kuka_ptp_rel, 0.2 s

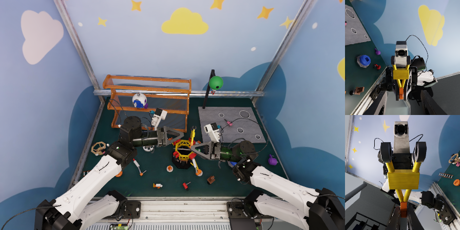R joints 38 57 26 48 -47 78, 161 -20 319, 7 98 17, 40 13 -91, 8. L joints -31 58 48 4 50 -61, 199 35 349, 16 -98 -7, -40 -13 91, 49. Camera -138 74 882, 64 -2 -77, 0 -100 2

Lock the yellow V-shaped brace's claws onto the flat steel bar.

R: PTP_REL {A1 0.17, A2 0.12, A3 0.08, A4 -0.65, A5 0.32, A6 -0.51}
R: GRIP(0.0)
L: PTP_REL {A1 -1.09, A2 0.37, A3 0.05, A4 0.56, A5 -1.90, A6 -0.24}
L: GRIP(50.1)
